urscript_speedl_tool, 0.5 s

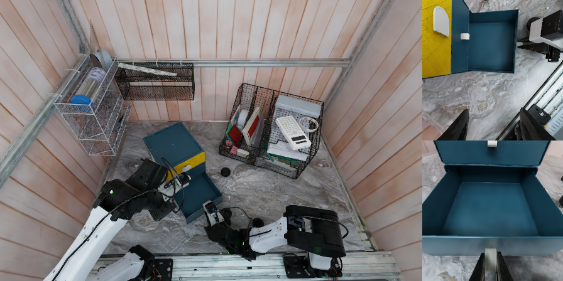R -14 842 301, -49 43 76, 84 -1 55, 14. L -146 655 274, 21 91 35, 58 17 -79, 58. Camera 888, 0 78 63, 100 0 0

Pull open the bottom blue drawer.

speedl(in_tool([0.000, -0.001, 0.000, 0.00, 0.00, 0.00]), a=5) # right
rq_move(232) # right
speedl(in_tool([0.000, 0.000, 0.000, 0.00, 0.00, 0.00]), a=5) # left
rq_move(103) # left
